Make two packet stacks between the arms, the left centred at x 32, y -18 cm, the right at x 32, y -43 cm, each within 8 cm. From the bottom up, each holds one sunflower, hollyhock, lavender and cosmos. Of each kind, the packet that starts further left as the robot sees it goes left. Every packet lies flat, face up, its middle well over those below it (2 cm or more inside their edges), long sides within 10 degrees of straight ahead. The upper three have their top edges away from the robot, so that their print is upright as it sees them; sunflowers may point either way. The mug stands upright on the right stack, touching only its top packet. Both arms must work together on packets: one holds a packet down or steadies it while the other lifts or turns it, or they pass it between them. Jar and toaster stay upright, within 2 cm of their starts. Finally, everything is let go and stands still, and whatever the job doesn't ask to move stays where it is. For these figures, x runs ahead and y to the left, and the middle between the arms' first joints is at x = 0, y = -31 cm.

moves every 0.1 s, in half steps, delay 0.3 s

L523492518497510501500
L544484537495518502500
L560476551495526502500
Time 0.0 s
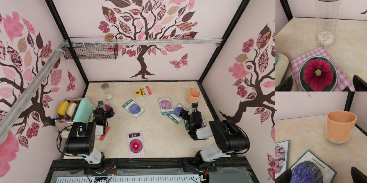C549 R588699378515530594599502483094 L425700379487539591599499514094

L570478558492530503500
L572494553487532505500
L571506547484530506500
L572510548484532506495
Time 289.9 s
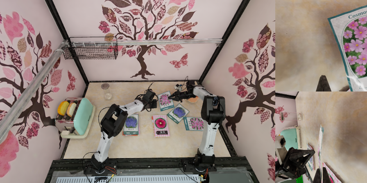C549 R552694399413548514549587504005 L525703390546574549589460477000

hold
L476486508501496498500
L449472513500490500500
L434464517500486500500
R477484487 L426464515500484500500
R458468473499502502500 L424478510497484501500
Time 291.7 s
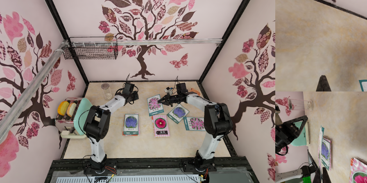C549 R526683381411544511545589501005 L485691401530572562591459502000

R431492473508512502500 L431530514498486499500
R430496475510514503500 L458522509500492500500
R427496476510514503500 L485514504
R430498475510514503500 L504510500
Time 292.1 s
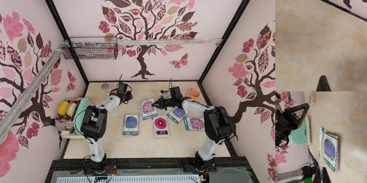C549 R514683372411545510545589501005 L471694403524573564591460512000

R429500477512514503500 L507508499
R431504478511514505500 L507510499
R434506480511514505500 L508510497
R436516480511516505500 L508510497
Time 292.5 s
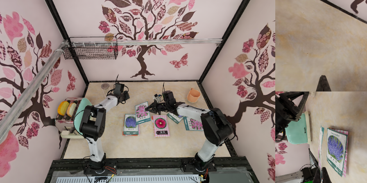C549 R502685365411545510545589500005 L466695404521573565590460515000

R443526486511516505500 L509510495
R450538489507516503500 L509512495
R458538495505514503500 L509512495
R473526505505514503500 L508510497
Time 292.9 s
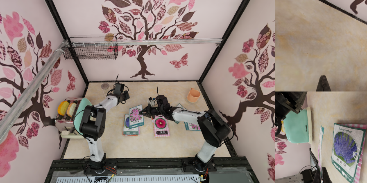C549 R491686358411543512544590502005 L466695405521573565590460515000

R486522511507512503500 L506512496
R496526513507512503500 L508512497
R499534511505510503500 L509512495
R501536507504510500500 L509512495
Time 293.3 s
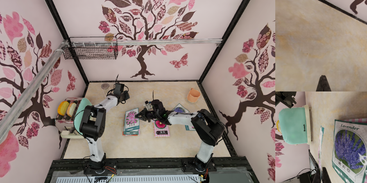C549 R485691355411543513543590501005 L466695405521573565590460515000

R498530508506508501500 L509512495
R498526508506508501500 L509512495
R498526508506508501500 L509512495
R499528506506508501500 L504512495
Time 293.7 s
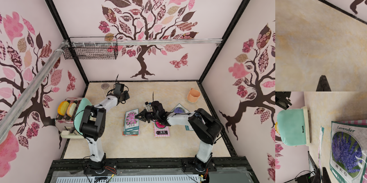C549 R485695356411543515543590501005 L466695405521573565590460515000

R500524504504508500500 L504510497
R500518504504508500500 L503508499
R500512504504508500500 L503506499
R500512504506506501500 L503506499
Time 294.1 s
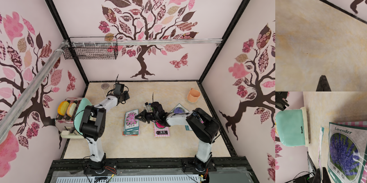C549 R485697356411542515543590501005 L467695404522573565590460515000

R500512504504506500500 L503506499
R500512504504506500500 L503506499
R500514504504506500500 L503506499
R501514503504506500500 L503506499
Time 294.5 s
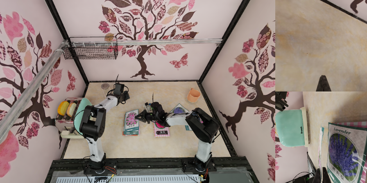C549 R485697356411542515543590501005 L467695404522573565590460515000

R501514503504506500500 L503506499
R501514503504506500500 L503506499
R501514503504506500500 L500506500
R501514503504506500500 L500506500
R501512503503506499500 L500506500
R498504504 L500506500
R496498503 L500506500
R496496503 L500506500
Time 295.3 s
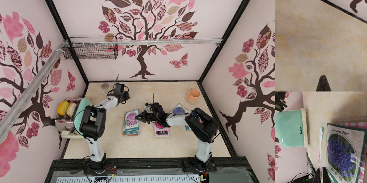C549 R485699356411542517543590501005 L467695404522573565590460515000

L497506501
L497506501
L497506501
R495512497 L498506499
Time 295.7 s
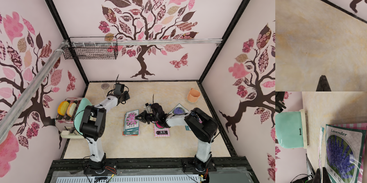C549 R485699357411542518543590501005 L467695404522573565590460515000

R492526494499498502500 L498506499
R489526495500498500514 L497506501
R491516496500498500512 L497506501
R498510499501500485522 L497506501
R505512503503500470514 L500506500
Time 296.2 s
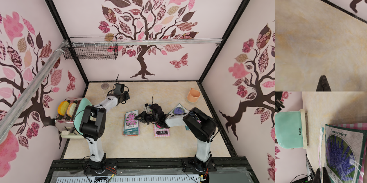C549 R484701356411542518543590502007 L467695404522573565590460514000

R507512503503500457516 L500506500
R509504504505500449508 L500506500
R513496500504500444512 L497506501
R521490497504500442509 L497506501
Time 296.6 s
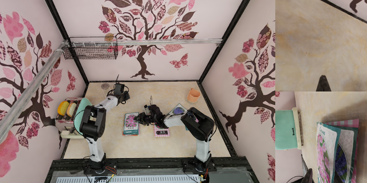C549 R484706356415549517550587500032 L467695404522573565590460514000

R536492495503500444507 L497504501
R547494494502500445500 L500504500
R559498493501500456500 L500504500
R563494493501500465500 L500504500
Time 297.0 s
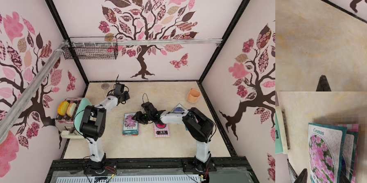C549 R482707357428567518569573502046 L467695404522573565590460515000

R561482494501498476500 L497504501
R557464501502498483500 L497504501
R544430501503498484508
R537406507504500482508
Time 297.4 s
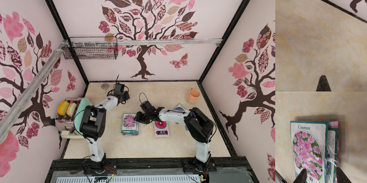C549 R487709356443580517582558502047 L467695404522573565590460515000

R525414508504500487500
R521438501504500491500
R528472491500498491500
R525486490498498490500
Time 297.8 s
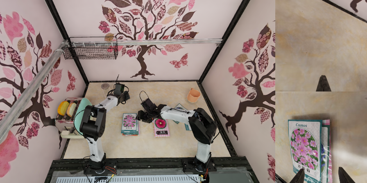C549 R491703356449584517585552503055 L467696404522573565590460515000

R520484494499498493500
R517480497
R513478500
R513478502
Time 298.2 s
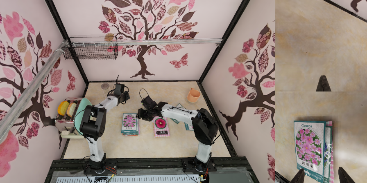C549 R492700356451585517587550503055 L467696404522573564590460515000

R511476501
R510476503
R510476503
R512476503
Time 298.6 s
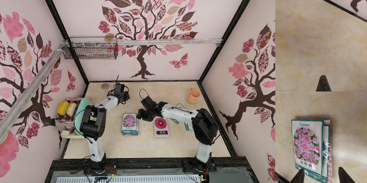C549 R493700355452586517587549503055 L467696404522573564590460515000

R510476503
R510476503
R536470504502508496500 L530494492501512498500
R561466507500516496500 L560488487502524496500
R576464508499520493500 L575482483502530496500
R591466508495526491500 L589482481504536497500
R595474506494528490500 L591482482504536497500
R593484500492526489500 L584488483502534496500
R597488498491528487500 L585494481502536496500
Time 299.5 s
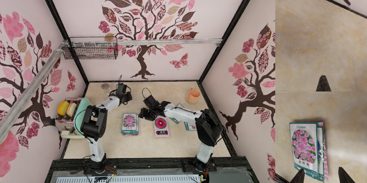C549 R498698357453586520588548498055 L475695402529573562591459505000

R597490498491528487500 L586496479502538496500
R593490496492526489500 L584496478502536496500
R596492495492526489506 L588496478502538496500
R596494495492528489506 L589496476503538495500
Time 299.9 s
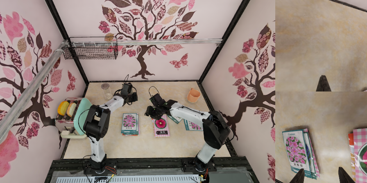C549 R510696359459588523588545486055 L489694400541571556590457488000

R591494495493526488500 L584498478503536495500
R591498495493526488500 L585502476503538495500
R594500494491526487500 L588502478504538495500
R592502493490526489500 L584502478504536497500
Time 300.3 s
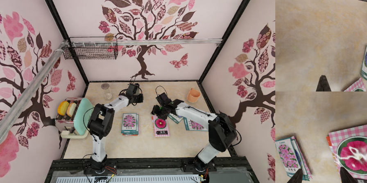C549 R522696361466590526587541474060 L503694397553570548585456471000

R593504491490528489500 L587504475502538496500
R594506490492528489500 L588506474502538496500
R588506487492526489500 L581506475502538496500
R589506490492526489500 L582512473502538496500
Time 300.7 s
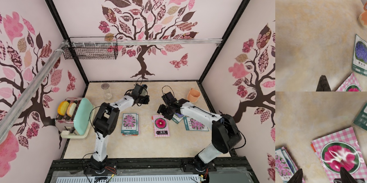C549 R534698363473592527585536462060 L516696394562568539577455455000

R588508491493526488500 L583514471500540496500
R585508490491524487500 L580514472500538496500
R586512488490524489500 L581516470500538496500
R587514489490526489500 L581520466500540496500
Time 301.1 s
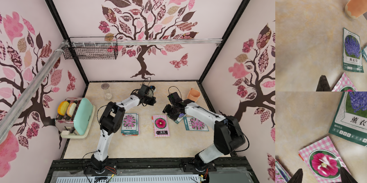C549 R545700364479594527581532450060 L530698391569567527567455441000

R585518485490526489500 L577520468500538496500
R580520485492524489500 L574526467499538497500
R572520488492522489500 L567526468499536497500
R566518492494522490500 L559526470498532499500
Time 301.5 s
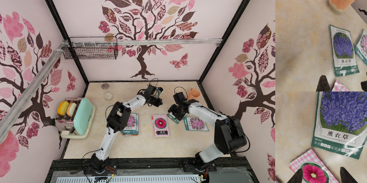C549 R557704365486595527575528440060 L543701389575565515554455429000

R556514494494518490500 L547524472496528498500
R540512490495514493500 L527516475496520500500
R527522486494508495500 L510518480496512500500
R519528484494506495500 L501520485496508500500
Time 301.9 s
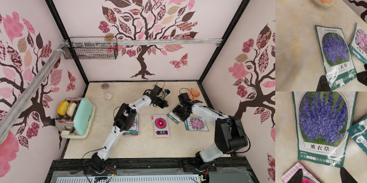C549 R567707365492596526569524432060 L555705386577563504541455420000

R516532485493504497500 L499522488496506500500
R517526488494504495500 L498526490496504500500
R516522490495504496500 L500532491
R516520490495504496500 L500536491
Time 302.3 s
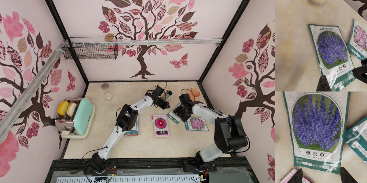C549 R569709365494596526567523430060 L557707384577564499536455418000

R514522489495504497500 L502534492
R515520487493504497500 L502530492
R515516487493504497500 L501526494
R515512487495504497500 L501520494
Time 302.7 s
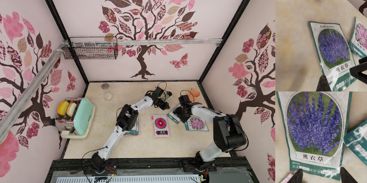C549 R569712366494596526567523430060 L557709384577564499536455418000

R516508485495504497500 L501516494
R516508485493504497500 L502514492
R516504485493504497500 L501516494
R516504485493504497500 L499516493
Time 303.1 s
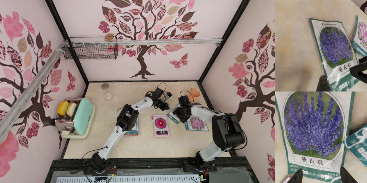C549 R569714366494596526567523430060 L557711384577564499536455418000

R516504485493504497500 L499516493
R516504485493504497500 L500514491
R514504485493504497500 L500514491
R511504486493504497500 L500514491
R509504486495502497500 L499514493
R508502488495502497500 L502514492
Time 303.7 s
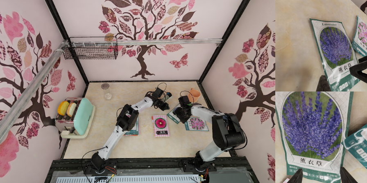C549 R570715366495596526567523429060 L557711384577564499536455418000

R506502487495502497500 L501512494
R506502487495502497500 L501510494
R506502487495502497500 L500508496
R506502487 L501508494
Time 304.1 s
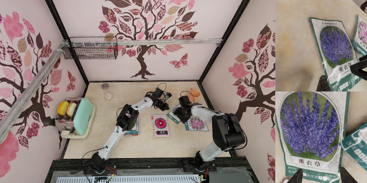C549 R570715366495597526567522429060 L557712384577564498536455418000

R506502487 L501508494
R505502489 L500508496
R503502493 L500508496
R504500497 L500508496
L501508494
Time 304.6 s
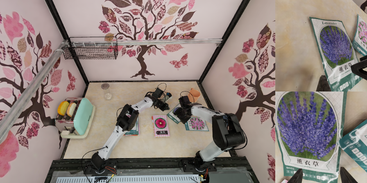C549 R571715365496597524566521428060 L557712384577564498536455418000

L500508496
L501508494
L501508494
R500504504499500497508 L501512494
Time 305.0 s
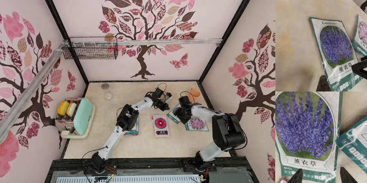C549 R571715364496597523566520428060 L557712384577564498536455418000

R502510510495502496508 L501516494
R500510509495502496505 L501518494
R499508511 L501520494
R497504510 L501524494
R497504510 L501522494
R497508510 L501522494
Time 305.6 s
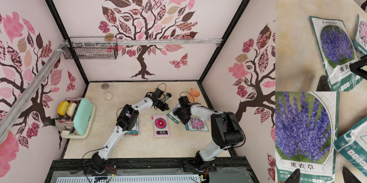C549 R572717364498598521566517427068 L557713384577564498536455418000

R497510510 L501522494
R497510510 L501520494
R497512510 L503520495
R497512510 L503516495
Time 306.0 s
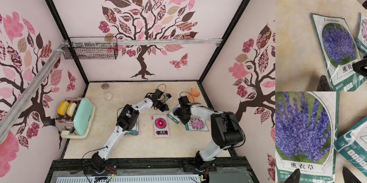C549 R572717364498598521566517426068 L557715384577564498536455418000

R497512510 L503512495
R497512510 L501512494
R497512510 L501512494
R496512509 L501512494
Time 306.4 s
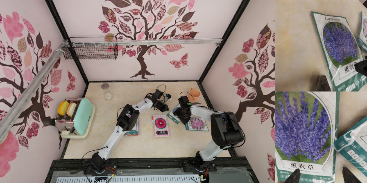C549 R572717364498598521566517426068 L557716384577564498535455418000

R496512509 L501512494
R497512510 L501512494
R497512510 L501512494
R497512510 L501512494
R497512510 L501512494
R497512510 L499512493
R497512510 L498512495
